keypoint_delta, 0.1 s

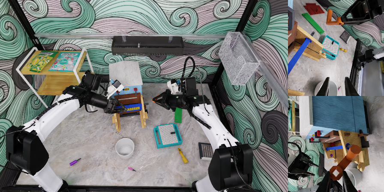R 56 622 498, -77 50 41, 55 83 2, 20. L -97 624 451, 87 50 0, 33 -57 -75, 26. Camera 885, 0 76 65, 100 0 0

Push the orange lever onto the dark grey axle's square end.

R498515515522522515498490505 L500500500501498496498503503
